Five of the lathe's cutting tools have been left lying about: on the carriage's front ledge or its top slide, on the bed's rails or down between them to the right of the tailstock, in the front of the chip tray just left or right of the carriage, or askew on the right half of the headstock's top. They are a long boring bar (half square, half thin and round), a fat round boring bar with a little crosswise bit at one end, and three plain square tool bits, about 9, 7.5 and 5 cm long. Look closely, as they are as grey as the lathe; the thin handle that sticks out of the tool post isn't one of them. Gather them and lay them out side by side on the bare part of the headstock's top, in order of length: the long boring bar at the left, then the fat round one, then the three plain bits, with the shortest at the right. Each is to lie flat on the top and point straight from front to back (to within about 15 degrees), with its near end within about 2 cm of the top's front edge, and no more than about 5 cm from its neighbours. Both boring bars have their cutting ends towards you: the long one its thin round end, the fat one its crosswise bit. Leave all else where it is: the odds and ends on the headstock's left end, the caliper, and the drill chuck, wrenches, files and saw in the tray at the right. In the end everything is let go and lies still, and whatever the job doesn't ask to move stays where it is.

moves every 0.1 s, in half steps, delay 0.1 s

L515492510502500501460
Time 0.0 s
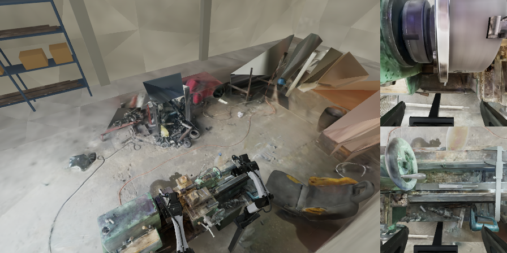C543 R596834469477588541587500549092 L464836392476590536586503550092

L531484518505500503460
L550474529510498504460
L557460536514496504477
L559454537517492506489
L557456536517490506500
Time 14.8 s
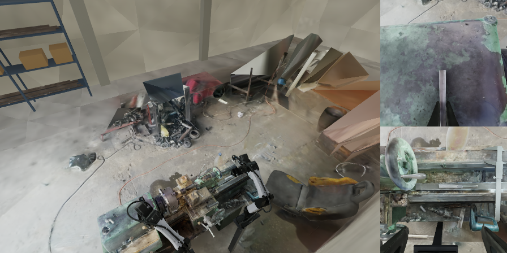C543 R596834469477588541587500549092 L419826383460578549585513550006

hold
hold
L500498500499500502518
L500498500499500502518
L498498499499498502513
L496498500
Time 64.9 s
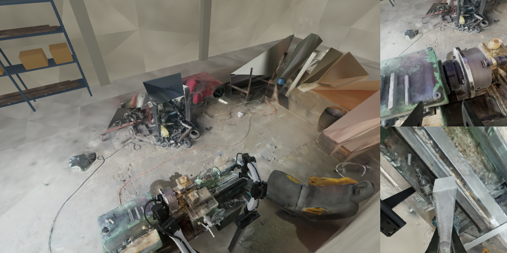C543 R609861473478597504520500598012 L448804385467559574594517529046

R445444456498534522490 L538502529500504507500
R436440455498534525490 L539502527500502507500
R430444458497534524490 L538502526502500508500
R428446461496534526490 L536504525502500508500
R422446462494534525490 L536504525502500508500
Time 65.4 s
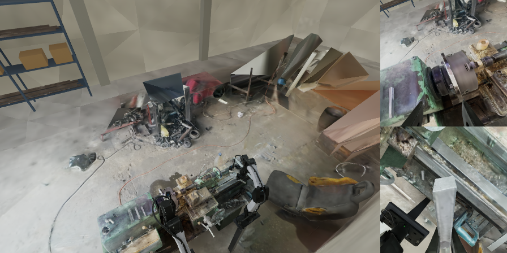C543 R599853463470595504538508592012 L460803392472556578596522518046

R421446464491534525490 L536504525504500509500
R418446469489534524490 L536504525504500509500
R417442474489534524490 L537504524504500509500
R416440475488534523490 L537504524504498509500
R414438474485534524490 L540506523504498509500
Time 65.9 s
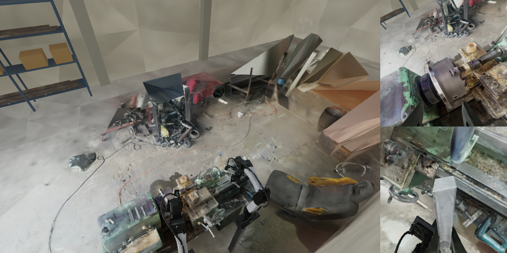C543 R584848455463593499552521583012 L472803397477552582596528509046

R412442478483534523490 L538506522504498509500
R411448479481532523490 L538504522505498510500
R409454483477532521490 L538504522505498510500
R405454485476532520490 L539504520505498510500
R403454486476530520490 L540506518505498510500
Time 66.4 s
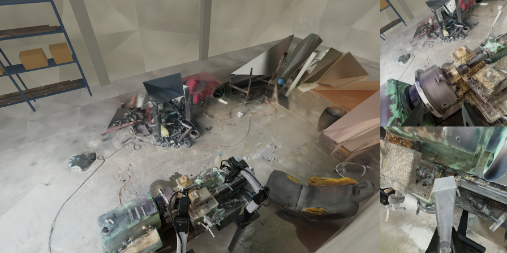C543 R569842448457590493563535569012 L484804401480549585594534502046

R403454486476530520490 L542508520506498509500
R404454484476530520490 L544508521506496509500
R405454482476530520490 L544510521506496509500
R404452480474528519490 L544510521505496510500
R405452478472528518490 L544516523504496512500
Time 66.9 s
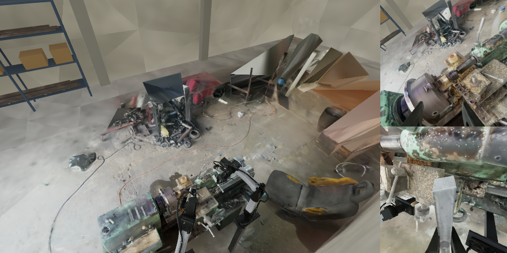C543 R552839444452587486572548551012 L495804404484544588592540497046

R405454475472526518490 L547518523504496512500
R406454473470526517490 L548518521505496510500
R411454472472526515490 L549518519507496511500
R414454474473524516490 L550518518507496511500
R428454476476522516490 L550522518504496512500
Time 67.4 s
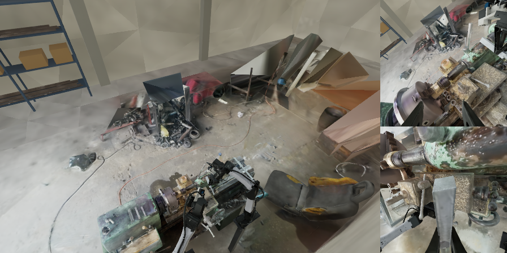C543 R536837438447583479577557530012 L507806407486539591589546494046

R436456478479520515490 L550524518504494512500
R443456478480516516490 L559532519506494516500
R446456477481514514490 L566538518508494517500
R453458477483512515490 L560542517505494518500
R456458477484512514490 L547554523505492522500
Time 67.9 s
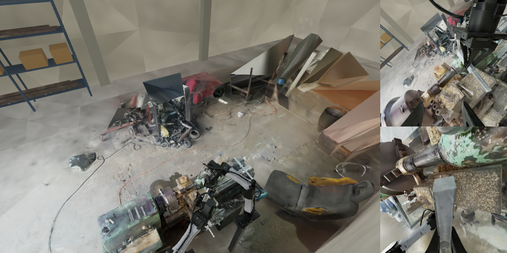C543 R527835434444579475579560513012 L522811410487535593585553492046

R462460478483510513490 L538558526504490524500
R469462482487506513490 L525552520501490524500
R472466485488506511490 L509548523499488523500
R476464485490504512490 L498540525503488518500
R478464486493502512490 L496532521502490515500
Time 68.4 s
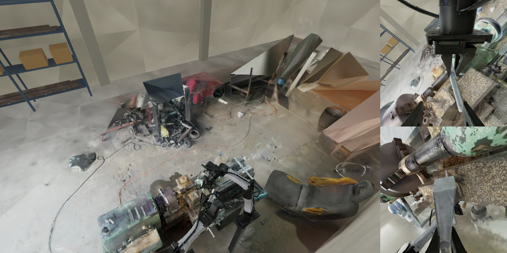C543 R524834431444578472581559502011 L527820415481532593580560496046

R479464492496500514490 L492532521499490516500
R483464494500498514490 L488526523500490514500
R484466495500498514490 L486522522500490512500
R483466497502496515490 L487522520500490512500
R483466497502496515490 L489520521501490510500
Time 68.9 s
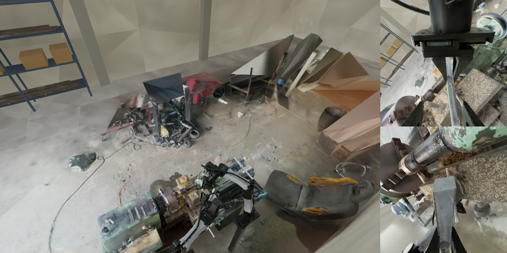C543 R524834430443577471581559499011 L527822418479530593577564497046

R486470496501496513490 L488520519499490509500
R490482496502498508490 L488522519499490509500
R494492498 L489520521499492509500
L490520520499492509500
L491520514497494508500
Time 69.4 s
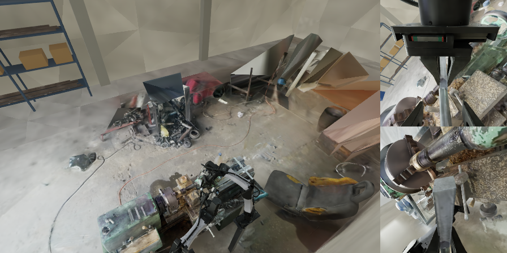C543 R522830430439574471577563501011 L525823421476529592576566499046

L496518510498494506500
L497516508500494504500
L497516508500494504500
L497516508500494504500
L497514505500494504500
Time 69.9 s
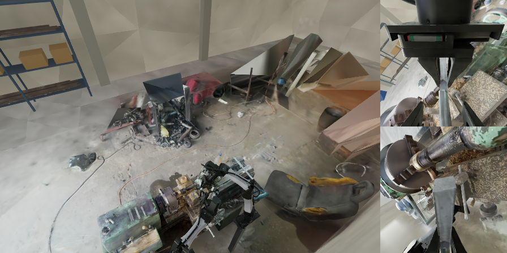C543 R522830430439574471577563501011 L525825422475530592575567499046

L493506503
L494500501
hold
hold
hold
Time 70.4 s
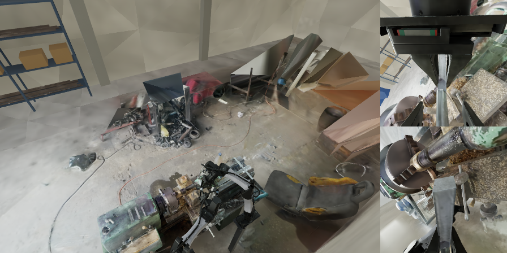C543 R522830430439574471577563501011 L524825422472529592574568501046

hold
L502502501498502499460
L502502501498502499460
L502500501498502499476
L503502499498502499486
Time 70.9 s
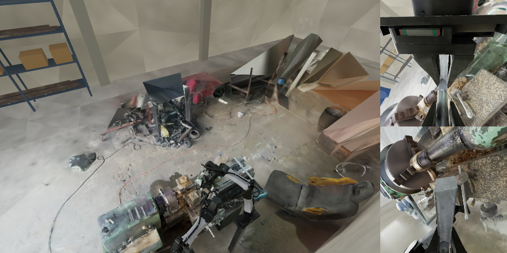C543 R522830430439574471577563500012 L524825422472529592574568501015

L503502499498502499486
L503502499498502499486
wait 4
R502500501500498500527
R502500501500498500527
R502500501500498500518 L504496500
